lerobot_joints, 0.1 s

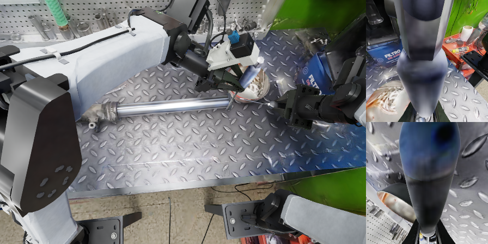R joints -32 79 43 -34 -26 75, 277 -314 69, 49 21 -85, -86 26 -43, 21. L joints -36 118 93 -34 64 61, 286 -171 180, -35 -86 -38, -91 41 -9, 21. Camera 59 0 552, 37 -8 -93, -10 -99 5
{"right_j1.pos": -31.6, "right_j2.pos": 79.3, "right_j3.pos": 42.8, "right_j4.pos": -33.7, "right_j5.pos": -25.9, "right_j6.pos": 75.3, "right_grip.pos": 23, "left_j1.pos": -36.5, "left_j2.pos": 117.8, "left_j3.pos": 93.3, "left_j4.pos": -33.7, "left_j5.pos": 64.0, "left_j6.pos": 61.0, "left_grip.pos": 23}

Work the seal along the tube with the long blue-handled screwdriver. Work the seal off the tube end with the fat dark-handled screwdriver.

{"right_j1.pos": -31.6, "right_j2.pos": 82.0, "right_j3.pos": 42.1, "right_j4.pos": -33.4, "right_j5.pos": -23.9, "right_j6.pos": 76.4, "right_grip.pos": 0, "left_j1.pos": -36.5, "left_j2.pos": 117.8, "left_j3.pos": 93.3, "left_j4.pos": -33.7, "left_j5.pos": 64.0, "left_j6.pos": 61.0, "left_grip.pos": 0}
